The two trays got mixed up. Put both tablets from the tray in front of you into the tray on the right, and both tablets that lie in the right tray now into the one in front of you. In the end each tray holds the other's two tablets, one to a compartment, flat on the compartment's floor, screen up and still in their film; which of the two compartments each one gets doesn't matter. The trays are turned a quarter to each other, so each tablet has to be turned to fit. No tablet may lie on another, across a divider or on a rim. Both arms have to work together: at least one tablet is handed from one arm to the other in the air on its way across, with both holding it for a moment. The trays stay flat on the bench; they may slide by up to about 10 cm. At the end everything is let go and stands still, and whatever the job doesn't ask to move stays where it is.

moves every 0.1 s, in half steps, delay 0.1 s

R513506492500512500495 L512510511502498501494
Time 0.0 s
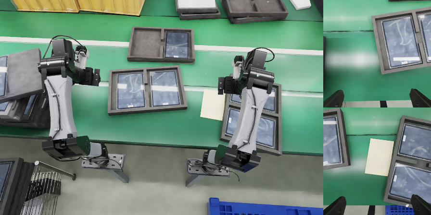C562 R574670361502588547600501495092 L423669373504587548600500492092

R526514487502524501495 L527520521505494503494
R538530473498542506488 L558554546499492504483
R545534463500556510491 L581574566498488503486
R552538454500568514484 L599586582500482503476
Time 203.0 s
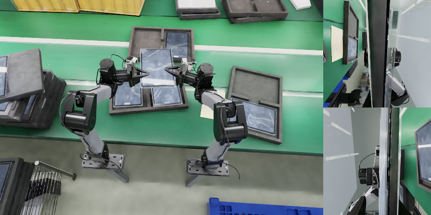C562 R506681393407500536499600497032 L487683390600501509501400505009

R501520513492504497500
R500520510492504497500
R500518510492504497500
R501518508492504497482
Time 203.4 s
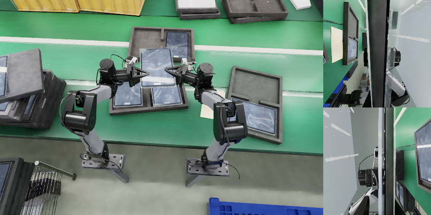C562 R506681394407500536499600496027 L487683390600501509500400504009

R501518508494504498482 L500496503
R501514508497504498492
R501510508 L500504503
R501510508 L499506504
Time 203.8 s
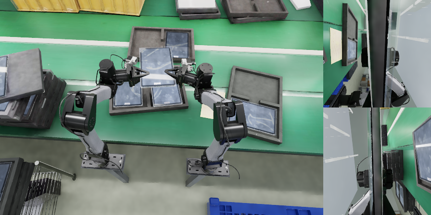C562 R505682394407501536499600494009 L487682390599500510500400503009

R501510508 L499504504
R501510508497504498491 L500504503
R501510508497504498491 L499504504
R503510507497504498492 L499504504
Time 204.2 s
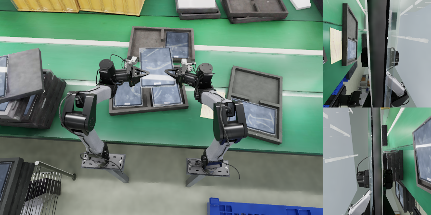C562 R505682394407501536499600495009 L487682390599500510500400504008

R503510507496504499492 L500504503
R501510508496504499492 L500504503
R501510508 L500504503
R503510507 L499504504
R503508500497502498492 L499504504
R506506492497500498492 L500504503
R506506492 L500504503
R505506493 L500504503
R503506492 L499504504
R503504492 L500504503
R503504492 L499502504
R503504492 L499502504
R503504492 L499502504
R503504492 L499502504
R503504492 L499502504
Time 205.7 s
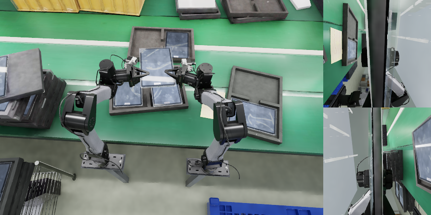C562 R505683394407502536499600494008 L487682390599500511500400504009

R502504494
R502504494 L499502504
R502504494 L499502504
R502504494 L499502504
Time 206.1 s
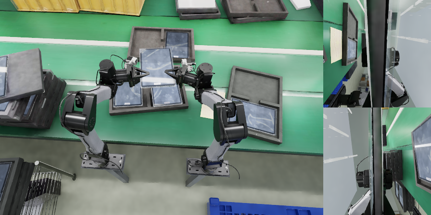C562 R506683394407502537500600494008 L487682390599500510500400505009

R501504496 L499502504
R500484493512498501492 L498520503487494501514
R500464493522498503492 L496538502476492503500
R500446490532498503492 L497552500466492503520
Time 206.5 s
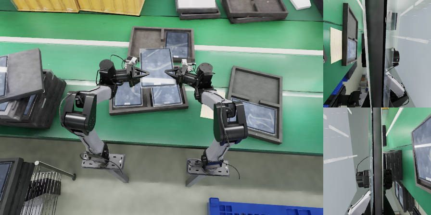C562 R506683394407503537500600493008 L487682390599500512500400504016

R501420488547496503492 L499568494455498505509
R501410488553496505492 L490564483453504504523
R500402486557496506492 L480558473452510503518
R500404486554496506492 L467552470454510502514
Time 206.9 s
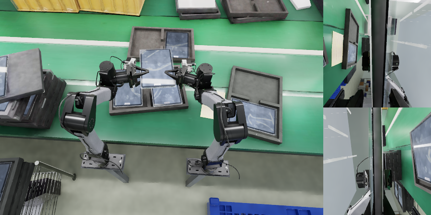C562 R506683393407503537501600495008 L486684391599501516500400508043

R500412486550496506492 L454542472460510501505
R525416488542508503492 L433538470458512500507
R551418494537520499492 L417540469457512499500
R597414502532540496492 L411546484449498506500
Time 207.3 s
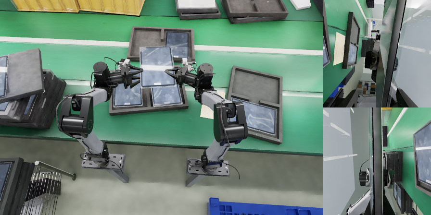C562 R507681393407501538501600500008 L478684391598501520499401511055

R630416513526556494492 L415550499445484515500
R654424525520570492492 L432570513434474524492
R662434531514576490492 L442592527424464532492
R667428534512578489492 L444626539409452539489
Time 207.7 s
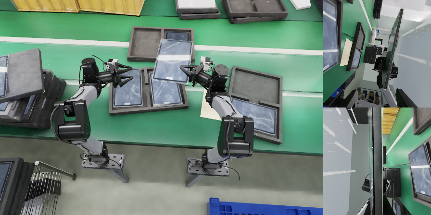C562 R527674395422503562505600501008 L465685395594511531505402520051

R670414536515578489492 L446650538399446544493
R673410536516580487492 L445656537397442545488
R674398537520580485492 L444658534399438546492
R680414543520578482492 L452648530405438545488
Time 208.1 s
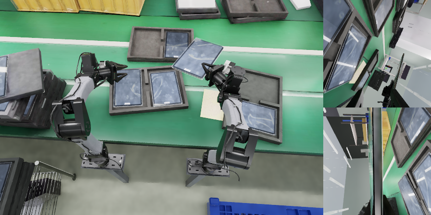C562 R554676400454515587508599487008 L456695407575542551515414549036

R684434548520576482492 L460638526410438544492
R679436548527572480492 L467634526413436544487
R675436550532568479492 L468636524413434547491
R675438547532568479492 L471636521415432548487
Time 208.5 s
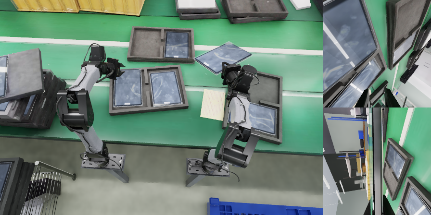C562 R580681405490526596506597475008 L451706418545571554515434574021

R680426546538570478492 L470634515417430549492
R688412546541572473492 L467634506418430547492
R692404547545572471492 L465634495419430549500
R681402542545574471492 L466642476426442539493
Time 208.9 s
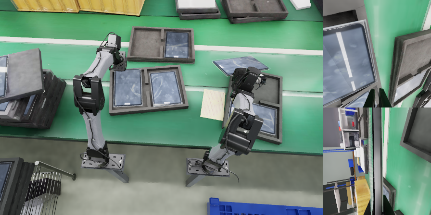C562 R604695407523537590500592462008 L449716434511588546504454589005

R669404538544574472492 L468650455432452531500
R641406536543570474492 L469646439442466520500
R622406535543566474492 L474636443453476511500
R600402528544558475492 L488586440463486504500
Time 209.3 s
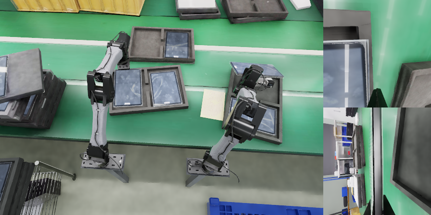C562 R624704410551540576494590456008 L446728440491594534491465593000

R585398525546550476492 L499546443471492497500
R551420518533530484492 L503532458479494495500
R526446516522514493492 L504522476486496495500
R516442519523508494492 L504524473486496495500
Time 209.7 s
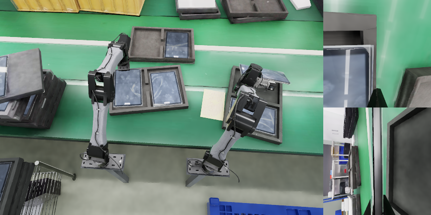C562 R633708409566542563489588454008 L445730440490594533490466593000

R516436523526506491492 L504524473486496495500
R518424527531506490492 L503526468483496496500
R520416531535506488492 L501528464481496496500
R520414531536506486492 L500528461481496496500
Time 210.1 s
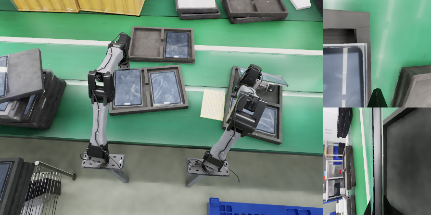C562 R632711407565546561486585450008 L446729441490593536489463592000

R521414532536506486492 L502528460481496496500
R521414532536506486492 L503528461479496495500
R521412532536506486492 L502530460478496497500
R520414531536506486492 L500530458478496497500
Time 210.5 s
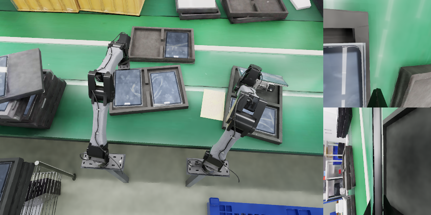C562 R632711407565546561486585450008 L446729442490593536489463592000

R521414532536506486492 L503530458478496497500
R521414532536506486492 L503530458478496497500
R521412532536506486492 L503530458478496497500
R521414532536506486492 L500530458478496497500
R500500500500500500492 L500500500500500500500
L500500500
R500494503
R508472513512500494492 L499506487493500500500
R512458521517500490492 L499510480490500500500
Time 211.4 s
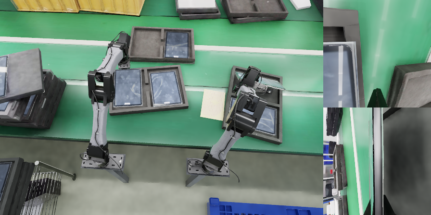C562 R630716405562553557483581443008 L446727444490591540489459591000

R512458521517500490492 L499512477488500499500
R512458521517500490492 L499512477488500499500
R515482528523500492492 L500506473491504491500
R520506534527500492492 L499498467495508487500
R525510544534500490492 L505500462496508485500
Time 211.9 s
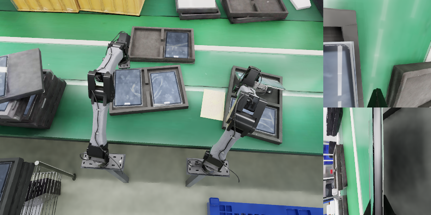C562 R630716405562553558483581444008 L446727444490591541490458590000

R526510553538500488492 L510502465496508485500
R523508548535500488492 L510520472494504488500
R518510540530500489492 L508540474490504490500
R515510528524500490492 L507554469482504490500
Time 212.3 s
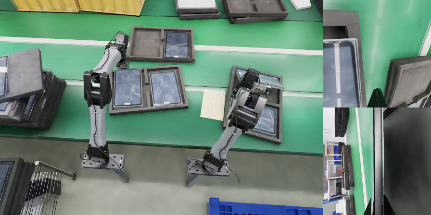C562 R633720410563545563485587453009 L446723442493589546491454588000

R512514521519500491492 L508556461480504491500
R509518519516500492492 L507552451475504490500
R509522519513498492492 L508556440470504491500
R495566507498496503492 L508550433469504493500
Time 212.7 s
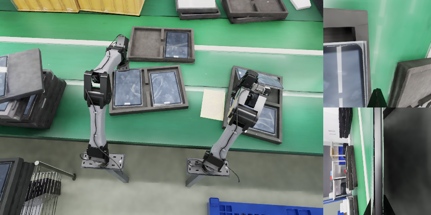C562 R633721410565541564485589457009 L446728440494590543491456589000

R479610495480494515492 L508548425466504493500
R481598492478496514492 L509546421464504492500
R486586485478498511492 L510542419464502492500
R495564494485500504492 L509542418464502492500
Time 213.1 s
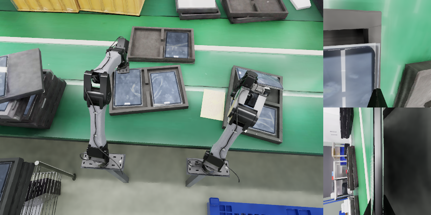C562 R634721411565540565486590458008 L446730437494591540491460591000

R502542504493500500492 L509540418464502492500
R501542506493498500492 L507538427469502493500
R501544506493498500492 L509534435470502494500
R501544506493498500492 L508532440471502492500
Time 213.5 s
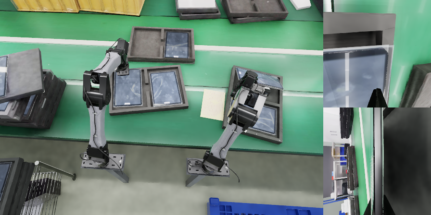C562 R634721411565540565486590458008 L446731433495593537492463593000

R501542506493498500492 L509532443473502493500
R501542506493498500492 L509532443473502493500
R501542506493498500492 L507530444473502493500
R501544506493498500492 L509530445473502493500
R501542506493498500492 L509530445473502493500
R502542504493498500492 L509530445473502493500
R501542506493498500492 L509530445473502493500
R501542506493498500492 L509530445473502493500
R501542506493498500492 L506528450475500494500
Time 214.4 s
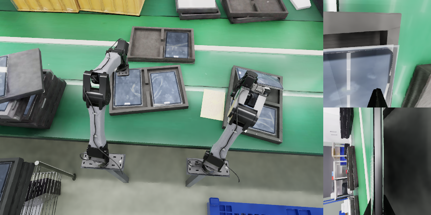C562 R634721411565540565486590458008 L446732432496594535492465593000

R502542504493498500492 L503524458479500495500
R502542504493498500492 L500522461482500497500
R501524506 L499522463484498499500
R500514507 L500522466483498500500
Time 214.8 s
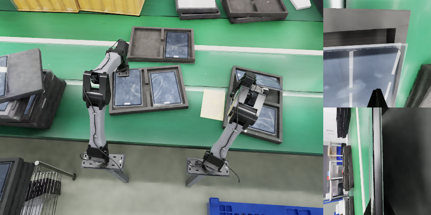C562 R633725410565542563487588455009 L447732430497595532492468594000

R500514507 L497522469483498500500
R500514507 L497522469484498501500
R501514506 L497522469484498501500
R501514506 L499522470486498500500
R501514506 L499522470486498500500
R500514507 L499522470484498501500
R500514507 L499522470484498501500
R499512504 L499522470484498501500
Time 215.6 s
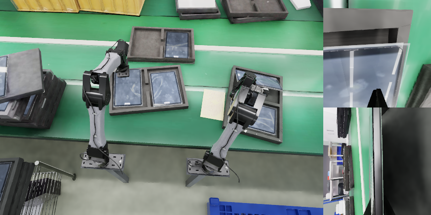C562 R633725411565542563487588455008 L447732430497595532492468594000

R499512504 L499522470486498500500
R499512504 L499522470484498499500
R499512504 L498522472486498500500
R499512504 L498522472486498500500
R499512504 L498520472486498500500
R499512504 L498520472486498500500
R499512504 L498520472486498500500
R500512503 L498522472484498501500
R499512504 L498522472486498500500
R495544494495500507514 L498500496497498498500
R491576481490498510512 L498478523508498496500
R489582478488496511523 L496478537515496496500
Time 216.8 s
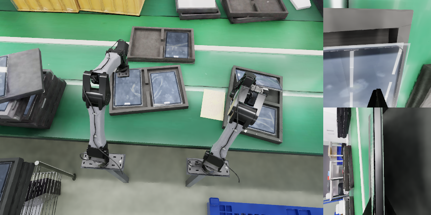C562 R633728410565543563486588454015 L447732430498595532492468594000

R488556479494496508513 L494478550522496493500
R500500500500500500507 L500500500500500500500
L500500500500500500500
hold
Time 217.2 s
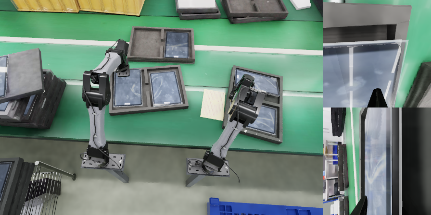C562 R633731410564545562486587452032 L448732430499595533492468594000

L496498502
L496498502
R496528488490500503500 L494484523510498500500
R494554477483500507500 L493468541518496498500
R498534472482502505500 L491468555525496496500
R499512467483504503500 L490468566531496495500
R499508463478504504500 L488474577536494494500
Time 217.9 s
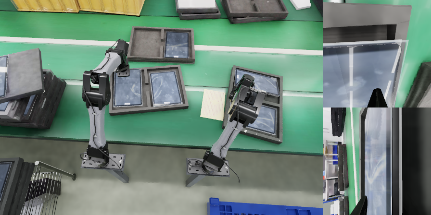C562 R633731410564545563486587452032 L448732431499594534492466594000

R501502457472504505500 L484484579539494493500
R501502447467506506500 L485496567535494495500
R503498441465506507500 L487502557529496496500
R491522418452506516500 L489500551527496497500
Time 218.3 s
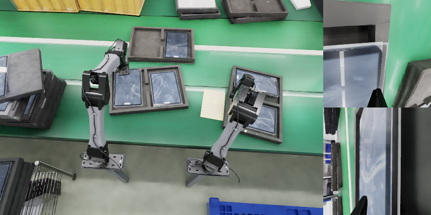C562 R632733408562551559485582445033 L447732436501590543490458590000

R480544400441504522500 L489508546524496497500
R477536391442504520500 L488516538518496498500
R476526385446506518500 L488522531514496498500
R467514384455502519492 L488530521507496500500
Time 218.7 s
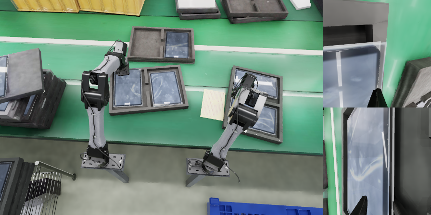C562 R631734403558563551482572433032 L447732437501589546490455588000

R458506382462500520492 L486538512503496500500
R457436380474500516515 L487546498494496501500
R460366386485500511519 L487554484487498501500
R460342386486502510522 L488560472480498501500
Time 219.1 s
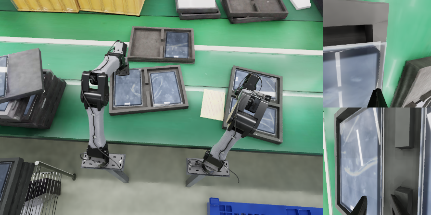C562 R628727392555570545479564426038 L447732437501588547490454588000

R463346393489502509513 L488564462474498502500
R466390413489502509511 L486568454472498502500
R468434424486500512505 L487570445466498503500
R480476449490502508500 L487574435462498502500
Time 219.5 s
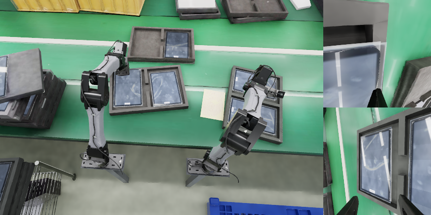C562 R625701381556570545480564426058 L447732437502588547490454588000

R494490474496506502500 L488576426458500505500
R497490483500506500500 L487576428459500503500
R499488484501506498500 L487576428459498503500
R499490484501506498500 L487576428459500503500
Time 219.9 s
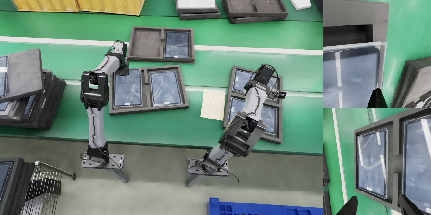C562 R624700379554572543479562424059 L447732437502589546490454588000

R499490484501506498500 L487576428459500503500
R499490484501506498500 L487574428459500503500
R499490484501506498500 L487576428459498503500
R499490484501506498500 L487576428459500503500
R499490484501506498500 L487574428459500503500
R498490486 L487576428459500503500
R496494488 L487576428459500503500
R497502490 L487574428459498503500
R496510492 L487576428459500503500
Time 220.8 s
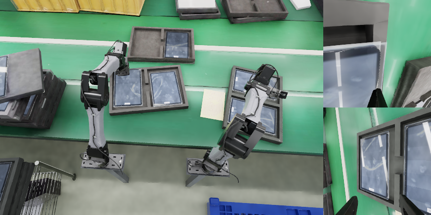C562 R625698378557570544479564426059 L447732437502589546490454588000

R496510492 L487576428459500503500
R496510492 L487576428459500503500
R496510492 L487576428459498503500
R496510492 L487574428459498503500
R496510492 L487574428459498503500
R496510492 L487574428459500503500
R495510494 L489574429459500503500
R496508495 L489574429459498503500
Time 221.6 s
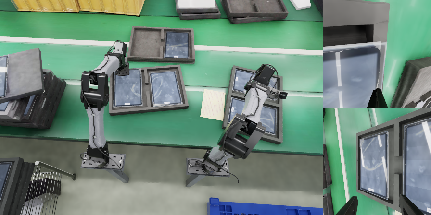C562 R624698378556570543478563426059 L447732437502589546490454588000

R500504497 L489574429459498503500
L488574430459498503500
L488574430459498503500
L488574430461498504500
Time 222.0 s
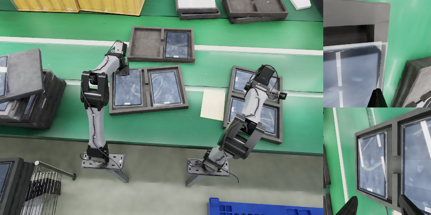C562 R624699377556571543478563425059 L447732437502589546490455589000

L487574432461498504500
L488574433461498504500
L488574433461498504500
L488574433461498504500
L488574433461498504500
L488574433462498502500
